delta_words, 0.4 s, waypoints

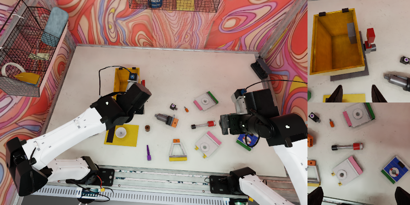R 292 635 265, -5 90 44, 99 0 11, 91. L -84 649 375, 4 70 71, 99 6 -12, 40. Camera 853, 0 88 48, 100 0 0

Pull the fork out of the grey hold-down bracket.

R right 0 L right 32 away 39 tipaway 14 ccw 8 tipright 4 close 1
